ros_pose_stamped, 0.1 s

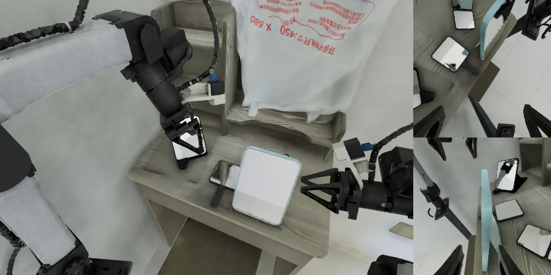R 186 -187 139, 26 95 -19, 87 -32 -38, 41. L 240 63 219, -17 -48 -86, -90 -28 34, 92. Camera -87 -4 555, 70 9 -71, 8 -100 -4
right_pose: {position: {x: 0.1863, y: -0.1868, z: 0.1393}, orientation: {x: -0.695, y: -0.337, z: -0.419, w: 0.477}}
right_gripper: {position: 0.0408}
left_pose: {position: {x: 0.2404, y: 0.0627, z: 0.2190}, orientation: {x: 0.799, y: -0.541, z: 0.066, w: 0.255}}
left_gripper: {position: 0.0924}

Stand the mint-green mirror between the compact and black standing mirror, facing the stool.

right_pose: {position: {x: 0.1997, y: -0.1796, z: 0.1439}, orientation: {x: -0.691, y: -0.335, z: -0.429, w: 0.476}}
right_gripper: {position: 0.0398}
left_gripper: {position: 0.0932}
